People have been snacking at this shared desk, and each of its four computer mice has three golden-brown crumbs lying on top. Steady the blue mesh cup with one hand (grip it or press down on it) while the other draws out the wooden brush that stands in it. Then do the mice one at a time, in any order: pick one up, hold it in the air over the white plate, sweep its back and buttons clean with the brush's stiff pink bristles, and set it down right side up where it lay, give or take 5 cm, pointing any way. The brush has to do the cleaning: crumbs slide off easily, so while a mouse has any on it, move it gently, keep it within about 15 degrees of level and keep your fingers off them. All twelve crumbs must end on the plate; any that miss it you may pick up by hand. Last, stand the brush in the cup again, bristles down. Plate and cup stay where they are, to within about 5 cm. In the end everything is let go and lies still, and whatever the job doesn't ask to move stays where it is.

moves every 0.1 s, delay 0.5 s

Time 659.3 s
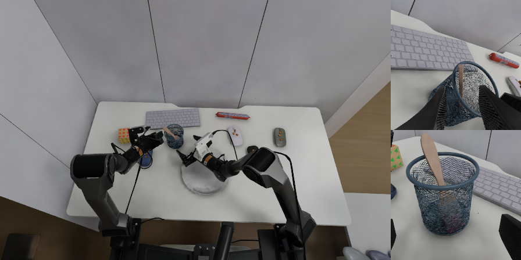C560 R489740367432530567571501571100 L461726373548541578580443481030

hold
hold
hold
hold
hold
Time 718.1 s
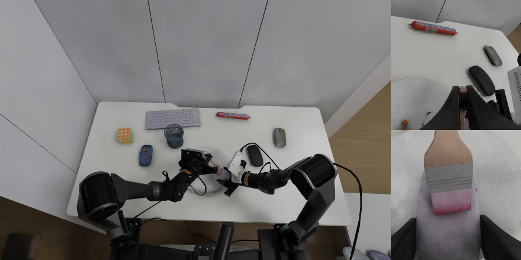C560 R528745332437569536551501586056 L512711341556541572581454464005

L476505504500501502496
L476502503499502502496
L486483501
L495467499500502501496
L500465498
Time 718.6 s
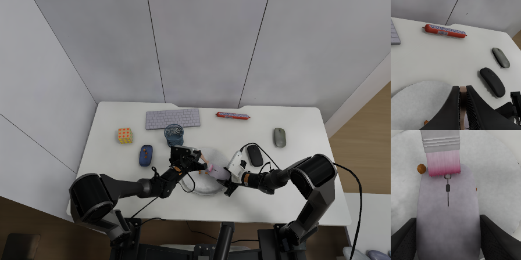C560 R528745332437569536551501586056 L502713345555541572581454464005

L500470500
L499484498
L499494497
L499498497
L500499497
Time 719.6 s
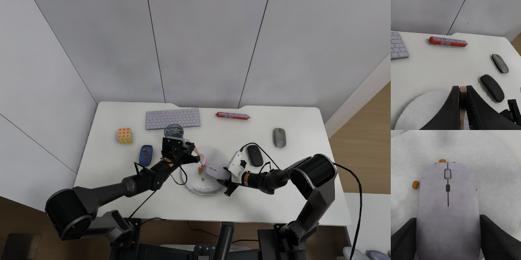C560 R528745332437568537551501586056 L498702347556541572581455462005

hold
hold
R504501511499505500490
R509502522499510499490
R514502534499516499490
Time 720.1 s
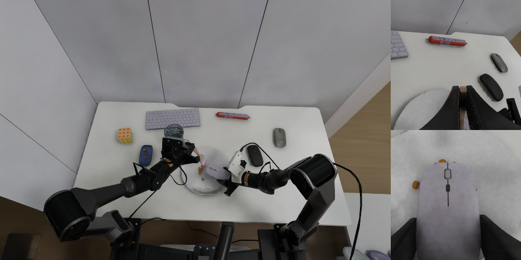C560 R528745332437568537551501586056 L498702347556541572581455462005

R520505540498520498490
R519507531497517498490
R519509531496517498490
R521510533496518498490
R519509529496517498490
R520509531497518498490
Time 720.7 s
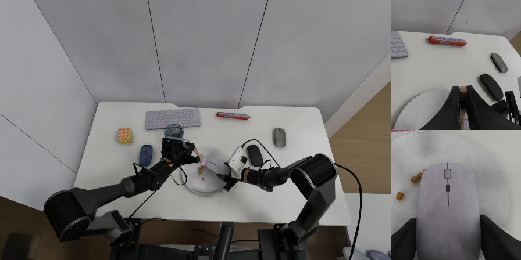C560 R530743341441567545560499580056 L498702346556541572581455462005

R522510534497519498490
R520510528497516498490
R521510529496517498490
R522510531496519498490
R519510526496516498490
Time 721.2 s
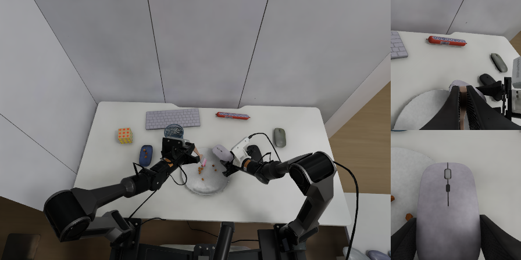C560 R535743354451567557576500565056 L498702346556541572581455462005

R521510528497518499490
R522511531496519499490
R519511524496516499490
R520512524496516499490
R520514525496516499490
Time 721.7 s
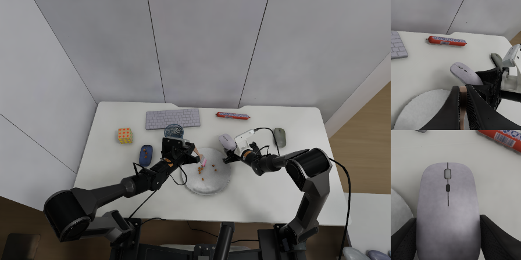C560 R542743368466567566589500545056 L498702346556541572581455462005

R516526521497513499490
R512536515499509500490
R507536505499504500490 L501499501502501502495
R504529502 L503498503504502503495
R502516501499501500525 L506496505508505505495
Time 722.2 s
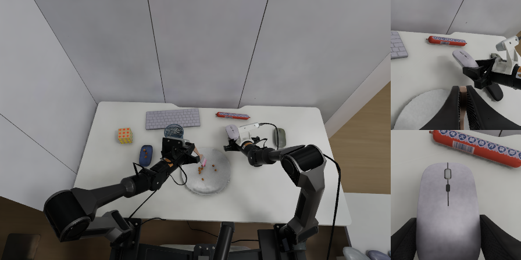C560 R548744380481567572597500525056 L498702346556541572581455462005

R502509501500501500525 L508495507511508507495
R501497494499500500520 L510495509514509508495
R501490485497499499500 L510495510514510508495
R499478481499496498500 L510495509513509507495
R496470480501492498500 L510496507512509507495
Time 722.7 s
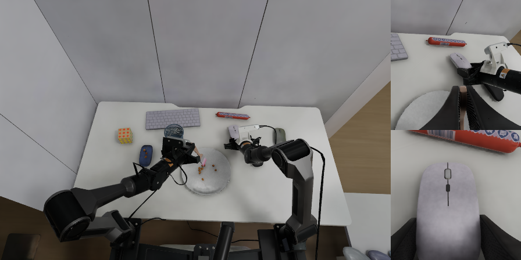C560 R551755383487567573598500518059 L498701347557541571581458459005

R496475483501492498500 L508498505510507505495
R492479488504488497500 L509499505510508505495
R487481491507484496500 L510500504511510506495
R483481490509480496460 L512501503511512507495
R482478491510480497460 L513501501511513507495
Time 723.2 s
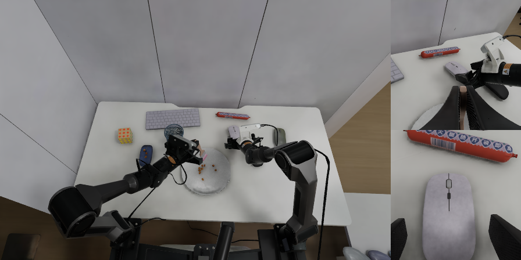C560 R550746382485564575598499521079 L503698349563535569577476442005

R482479488510479498465 L514503499511514506495
R483480486510479498484 L514504497510514506495
R482482482509479499494 L513506495509515506495
R481483478508479499500 L513507494509515507495
R481485474507478499500 L512509492508515506496
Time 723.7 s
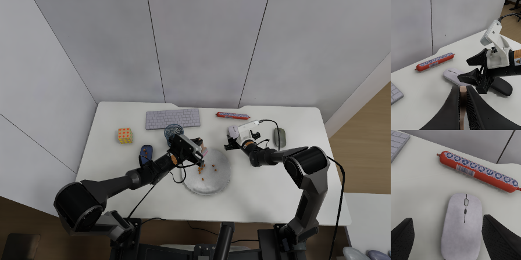C560 R543734379468555577589490544040 L507698350571530564568494427005

R482487471506478499500 L512511490507516506496
R483489467504477499500 L510513489506516506496
R483491464504477499500 L509515488505517507496
R485494460503477498500 L508516486504517507496
R486496458502477498500 L507517484503517507496
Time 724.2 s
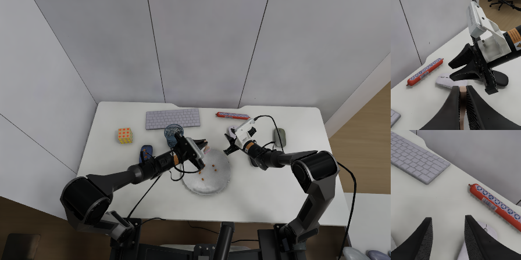C560 R534724372445544571571480567030 L512700347580530552552511415005

R489499455500477497500 L505519483503517506496
R491501453500477497500 L503520482502517506496
R495504453499478497500 L501521482501517506496
R498505456498480497500 L500520482500515506496
R500506464497485497500 L500517485499512505496
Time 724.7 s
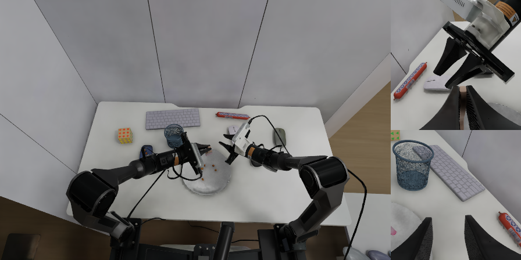C560 R527719360426540555548474584029 L515704343586533538532522408005

R501506470497488497500 L499515487498511504496
R502506475497491497500 L499514489498509503496
R502506479497492497500 L498513489498508503496
R502506482497494498500 L498512491498507503496
R502505485497495498500 L499510492498506502496
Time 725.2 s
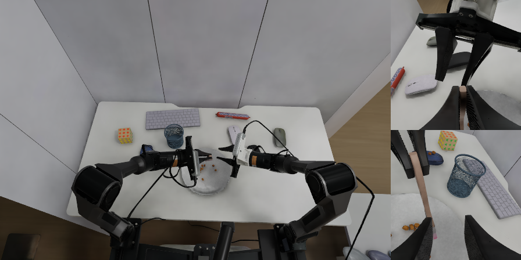C560 R523718342414542530519471594029 L515710337589540521510529405005

R503505489497497499500 L499508494497504501496
R500506492497498499500 L499508494497504501496
R498508494 L498509494497504502496
R496509495498499499500 L498509493497504502496
R496509495 L498508494497504501496
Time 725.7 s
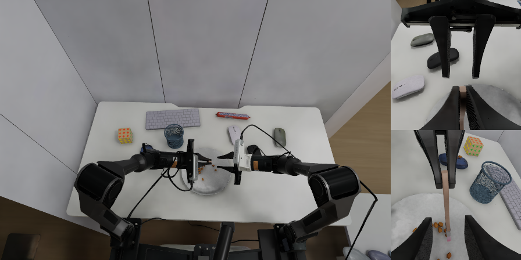C560 R522718334412544518506471596029 L515713333589544512498531405005

R498509497497500498500 L499507496496502501496
R499509498497501498500 L499506497496501500496
R500509499497502498500 L499505497496501500496
R501509500497502498500 L499505498497501500496
R502509501497502498500 L499505498497500500496
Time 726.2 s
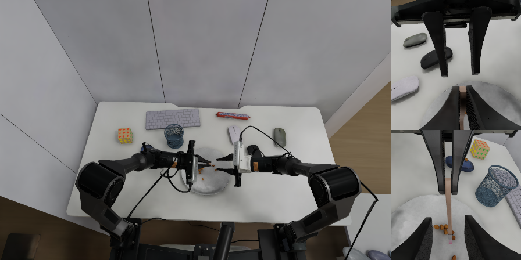C560 R521718332411543516503471596029 L515715332589545508493531405005

R502510501497502498500 L499504498
R502509501497502498500 L499502499
R502506500 L499502499
R501504499 L499502499
R501502499 L500501498
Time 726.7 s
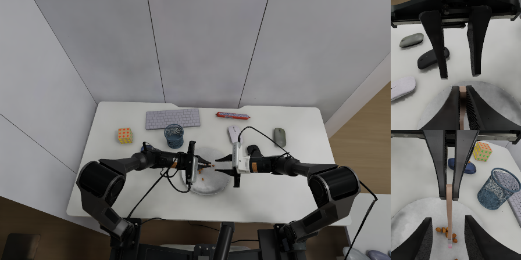C560 R521718332411543515502471596029 L515716331589546507492530405005

hold
hold
hold
hold
hold
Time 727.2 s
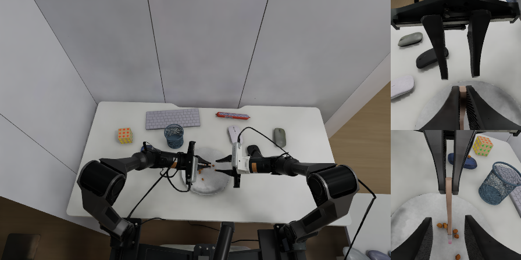C560 R521720332412545516503473596029 L514716331589546506492529404005

hold
R495503501
R491506501
R482510503501501501500
R476511506
R477509507
R480506508
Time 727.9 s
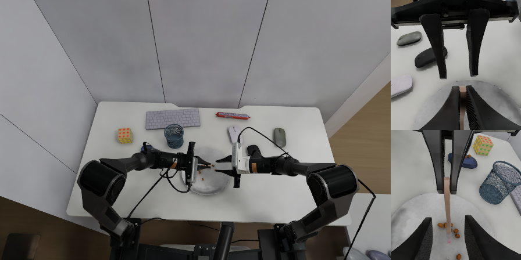C560 R521721332412545515504474597029 L514716331589546506492528404005

R488502507503500501492
R493499505502500501492
R497497504
R497496503
R497496503
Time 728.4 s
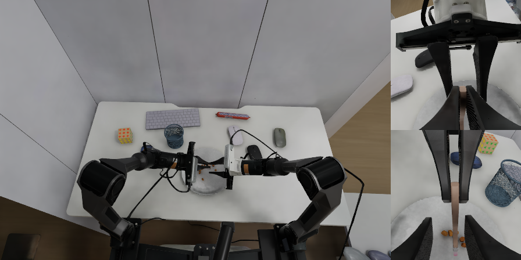C560 R514726332412545516505476597029 L514716331589546506492528404005

R497496503
R498497502502499501491
R499498501502499500491
R499499501501499500495
hold
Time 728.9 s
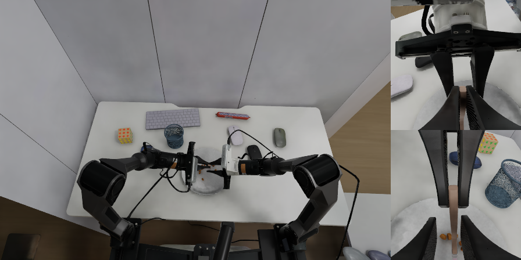C560 R513726333412545516505475597022 L514716331589546506492528404005

hold
hold
R500501498500500500487
R500500499500500500487
R500500499500500500495
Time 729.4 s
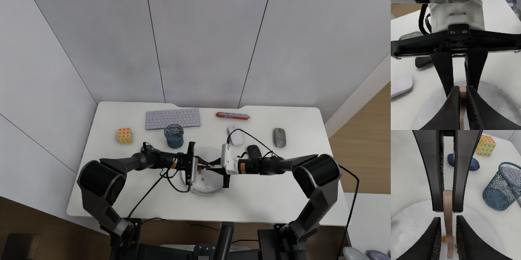C560 R512725334412544517505473596013 L514716331589546506492528404005

hold
hold
L500501500500501500520
L500501500500501500520
L500500500500501500514
